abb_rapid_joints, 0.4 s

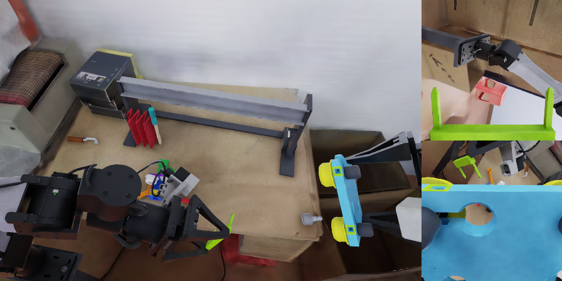R joints 20 62 88 -85 -47 -101, 135 -216 346, 7 81 -58, 69 38 62, 81. L joints -77 76 51 1 12 -95, 66 -19 223, 1 -92 -40, 17 -39 90, 79. Camera -49 -39 673, 57 10 -81, 17 -99 0
T_ROB_R: MoveAbsJ [19.8,62.0,88.0,-85.1,-47.1,-101.1], vmax, fine, tool0;
T_ROB_R: g_MoveTo 80.6;
T_ROB_L: MoveAbsJ [-76.8,75.7,51.2,1.2,11.9,-94.9], vmax, fine, tool0;
T_ROB_L: g_MoveTo 78.8;

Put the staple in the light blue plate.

T_ROB_R: MoveAbsJ [19.8,61.4,87.9,-85.0,-47.2,-101.0], vmax, fine, tool0;
T_ROB_R: g_MoveTo 66.3;
T_ROB_L: MoveAbsJ [-76.3,75.0,43.3,29.7,17.8,-100.4], vmax, fine, tool0;
T_ROB_L: g_MoveTo 66.0;
